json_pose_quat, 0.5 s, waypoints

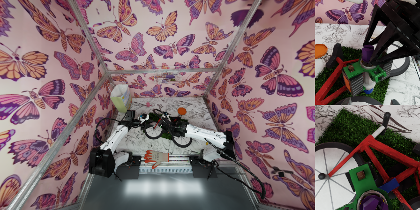R 230 -10 211, 64 17 -75, 28 -96 2, 47. L 228 106 235, 7 -97 -24, -100 -7 0, 38. Camera -116 49 883, 64 1 -77, 0 -100 -2
{"right": {"position": [0.230, -0.010, 0.211], "rotation": [0.042, -0.926, -0.133, -0.351], "gripper": 0.047}, "left": {"position": [0.228, 0.106, 0.235], "rotation": [0.421, 0.576, -0.537, 0.450], "gripper": 0.038}}

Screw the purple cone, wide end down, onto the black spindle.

{"right": {"position": [0.231, -0.008, 0.216], "rotation": [0.047, -0.924, -0.129, -0.357], "gripper": 0.048}, "left": {"gripper": 0.039}}
